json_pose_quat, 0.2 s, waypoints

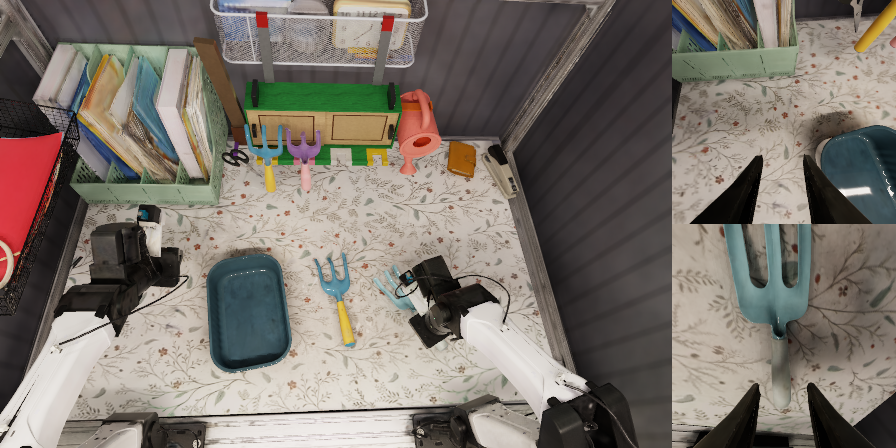R 207 -266 49, 12 -11 -99, 50 -85 16, 46. L 339 289 149, 64 -6 -77, -9 -100 0, 44. Camera 12 -1 908, 46 -7 -89, -4 -100 5
{"right": {"position": [0.207, -0.266, 0.049], "rotation": [0.070, 0.962, 0.262, 0.041], "gripper": 0.046}, "left": {"position": [0.339, 0.289, 0.149], "rotation": [0.016, 0.939, -0.044, 0.342], "gripper": 0.044}}

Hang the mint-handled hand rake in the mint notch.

{"right": {"position": [0.203, -0.268, 0.030], "rotation": [0.069, 0.960, 0.273, 0.016]}}
